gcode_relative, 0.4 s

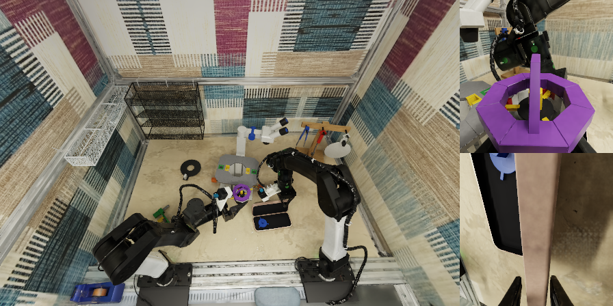R 261 -191 68, -36 -11 -93, 93 9 -37, 28. L 228 16 189, 43 -90 0, -90 -43 0, 56. Camera -112 56 884, 63 -1 -77, -3 -100 -1

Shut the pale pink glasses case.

T1 G91 G1 X0.0 Y0.0 Z0.0 A0.0 B-0.1 C0.4 S9.8
T2 G91 G1 X0.0 Y0.0 Z0.0 A0.0 B0.0 C0.0 S49.5
